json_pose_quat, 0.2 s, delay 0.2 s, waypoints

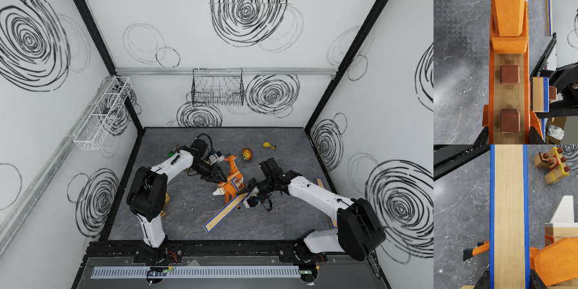R 197 -51 129, -11 79 -61, 67 51 53, 31. L 272 30 140, -24 -79 -57, -28 -50 82, 32. Camera -126 65 886, 64 -1 -77, 0 -100 1
{"right": {"position": [0.197, -0.051, 0.129], "rotation": [0.207, -0.304, -0.844, -0.391], "gripper": 0.031}, "left": {"position": [0.272, 0.030, 0.140], "rotation": [0.463, 0.866, -0.185, -0.039], "gripper": 0.032}}

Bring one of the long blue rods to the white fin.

{"right": {"position": [0.204, -0.050, 0.130], "rotation": [0.194, -0.298, -0.840, -0.409], "gripper": 0.019}, "left": {"rotation": [0.460, 0.868, -0.186, -0.036], "gripper": 0.018}}
